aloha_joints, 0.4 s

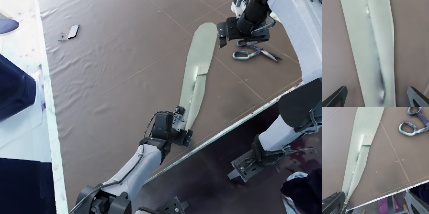R joints -20 91 108 -85 -5 9, 319 -325 287, 38 -2 -93, -43 -89 -15, 92. L joints -43 89 42 -8 7 10, 252 -27 45, 33 -47 -82, -82 -57 0, 92. Camera 0 11 705, 52 -2 -85, -45 -86 -25
[-0.754, 1.552, 0.726, -0.139, 0.129, 0.172, 1.00, -0.344, 1.588, 1.878, -1.481, -0.094, 0.154, 1.00]

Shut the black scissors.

[-0.662, 1.275, 0.804, -0.559, 0.150, 0.220, 1.00, -0.496, 1.859, 2.059, -1.446, -0.159, 0.717, 1.00]
